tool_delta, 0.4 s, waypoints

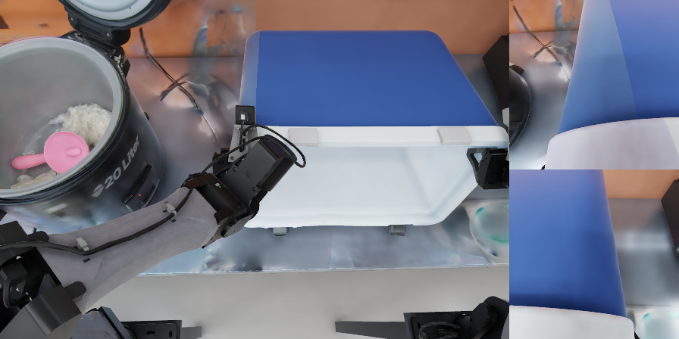R 448 601 300, -5 68 74, 100 1 6, 33. L -10 599 293, 3 67 74, 100 -1 -3, 33. Camera 894, 1 92 40, 100 -1 0

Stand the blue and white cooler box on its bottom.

R539470406504498499467 L528473388505497496467
